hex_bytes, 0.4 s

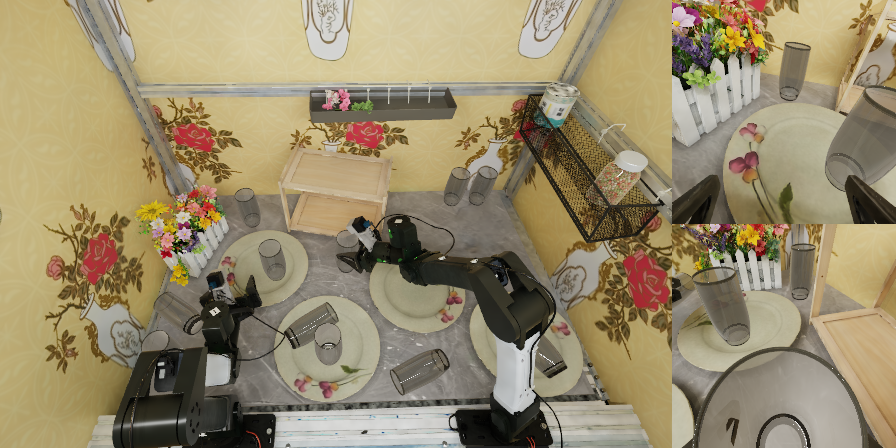R 19 766 548, -86 35 38, 42 2 91, 64. L -278 783 447, -12 22 97, 98 -14 15, 91. Camera 887, -1 77 64, 100 1 0

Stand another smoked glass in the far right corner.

81C96F62155A7D78CBBDD800800800800800800000
